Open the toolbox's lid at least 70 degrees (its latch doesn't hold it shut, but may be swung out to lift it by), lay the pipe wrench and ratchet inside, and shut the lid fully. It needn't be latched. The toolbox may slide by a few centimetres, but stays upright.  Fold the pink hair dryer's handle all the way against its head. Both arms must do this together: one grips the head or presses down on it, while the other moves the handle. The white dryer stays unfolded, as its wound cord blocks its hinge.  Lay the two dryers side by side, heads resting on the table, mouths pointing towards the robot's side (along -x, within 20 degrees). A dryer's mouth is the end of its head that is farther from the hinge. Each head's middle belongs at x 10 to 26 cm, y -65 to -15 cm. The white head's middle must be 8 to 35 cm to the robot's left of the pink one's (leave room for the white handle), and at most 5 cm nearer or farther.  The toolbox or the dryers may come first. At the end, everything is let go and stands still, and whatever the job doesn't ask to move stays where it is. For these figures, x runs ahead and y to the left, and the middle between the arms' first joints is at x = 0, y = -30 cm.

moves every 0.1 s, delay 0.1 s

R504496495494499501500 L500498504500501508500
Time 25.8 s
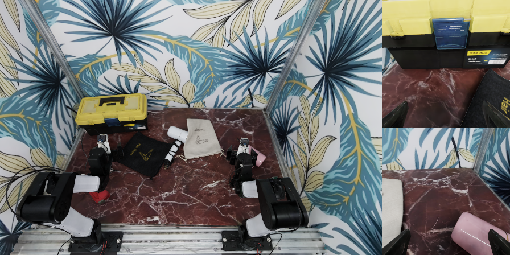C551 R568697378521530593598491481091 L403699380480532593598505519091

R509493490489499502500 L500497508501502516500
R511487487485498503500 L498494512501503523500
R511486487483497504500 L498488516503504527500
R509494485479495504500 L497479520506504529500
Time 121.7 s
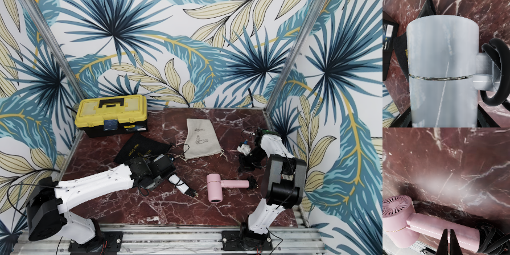C551 R563711349466593487594535504000 L461692337480584551565550443065

R504527505502502498500 L490490480512462495490
R504514507503501497500 L489490479512463496490
R503504507503501497500 L489492479512463498490
R503502505 L488494478511464499490
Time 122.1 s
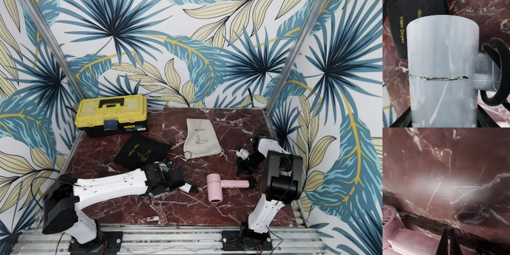C551 R564717350466593489594535504000 L461695328465583544580551467065

R503501502 L488505479509467499490
R503501501 L488514479508470499490
R503501500 L489509487507479499490
R503501500 L489513494507486501490
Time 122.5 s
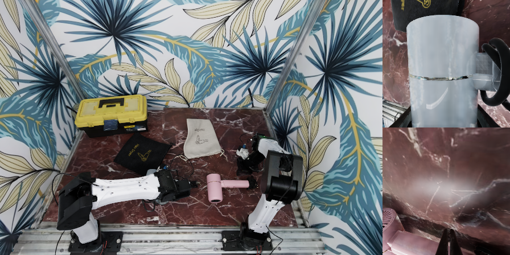C551 R564717350466593489594534503000 L460701320455582535586550491065

R503501500 L491514500507492501490
R503501500 L493517504507495501490
R503501500 L495510505507497501490
R502501499 L497507506507498500490
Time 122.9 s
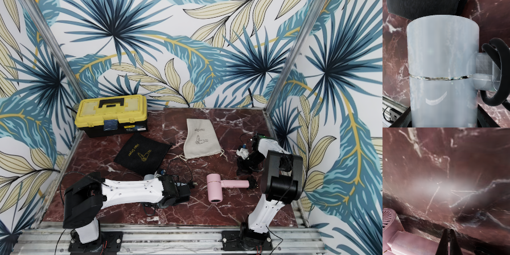C551 R564717350466594490594534503000 L458709318453582532586551496065

R502500499 L497504507507499500490
L495505507507499502490
L494504506506499503490
L495503507506499503490
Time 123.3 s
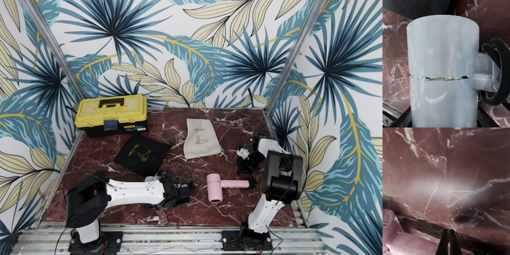C551 R564718350467594489594533503000 L459713319454583532587550497065

L495501507506499502490
L494500506506499502490
L492501506506499503490
L492500505505499503490
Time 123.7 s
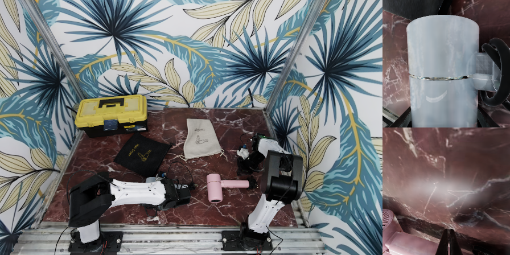C551 R564718350468594489594533503000 L459714319455583534587549498065

L492500505505500503490
L493499504504500503490
L493499503503500503526
L493498503503499504526
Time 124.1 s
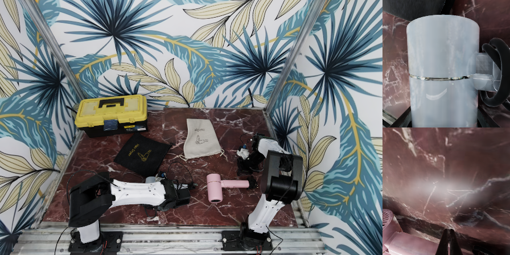C551 R564718350468594489594533503000 L459715320455582535587549499066

L493498503503499504524
L492497502502500504500
L492497502502500504500
L492497502502500504500
L492497502502500504500
L492497502502500504500
L492497502502500504500
L492497502502500504500
L492497502502500504500
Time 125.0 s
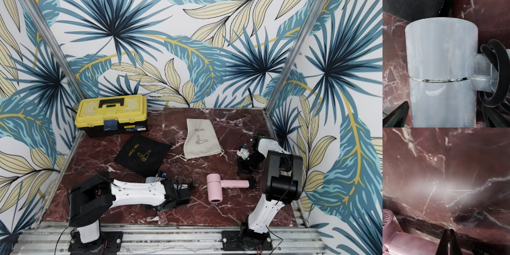C551 R564718350468594489594533503000 L459715320455582536587548499089

L493497501502500504500
L495498501501500503500
L496498501
L496498500
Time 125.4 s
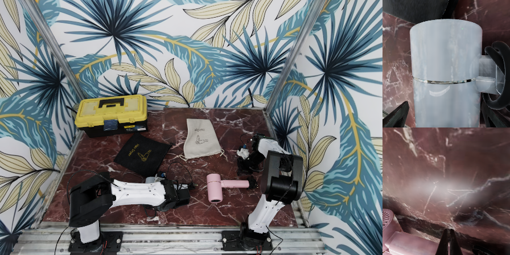C551 R564718350468594489594533503000 L459715320454581536587550499089

L496498500
L496498500
L496498500
L496498500
L496498500
L496498500
L497499500
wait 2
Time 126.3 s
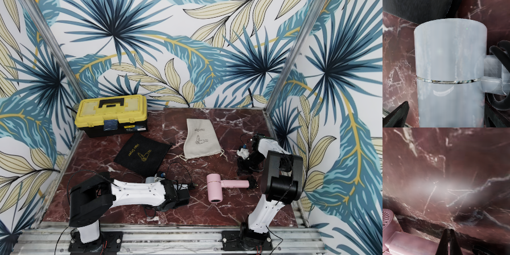C551 R564718350468594489594533503000 L458714320453580537586551500089

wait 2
L509479496499498497500
L518458491497497494500
L529441489495496489500
L535433486492496485500
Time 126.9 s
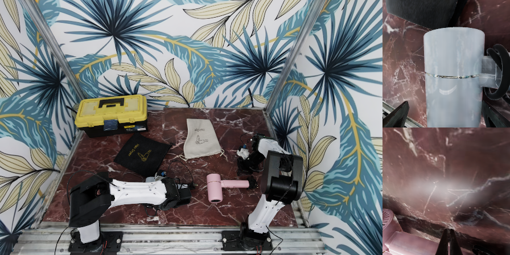C551 R564718350468594489594533503000 L463707320454581536587549501089

L534448492490496483500
L533466499488497483500
L529482502488498485500
L533490508488500484500
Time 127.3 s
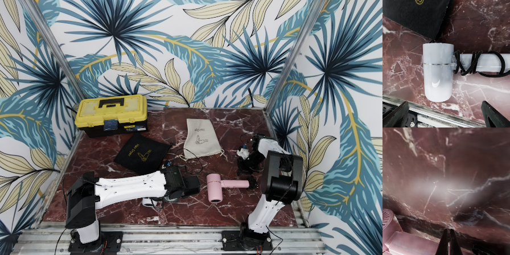C551 R564718350468594489594533503000 L473693321468590530594533502089

L540495511488501482500
L541498511489502483500
L547497513490502480500
L552495515490503477500
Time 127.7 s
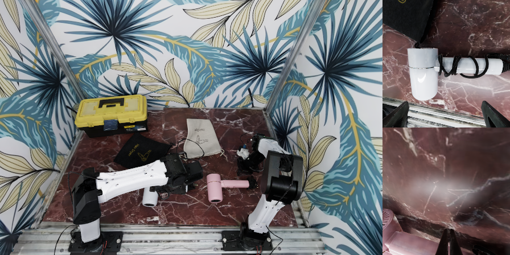C551 R564718350468594489594533503000 L481692325478595521598522502089

L550495515491503478500
L552494517491503476500
L555493517491503476500
L552492516492503477500
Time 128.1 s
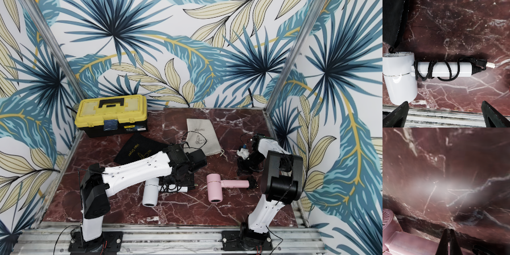C551 R564718350468594489594533503000 L492692330494599513600506502089

L555491517492503476500
L555491517492503475500
L553491517493503476500
L554496517494503477500
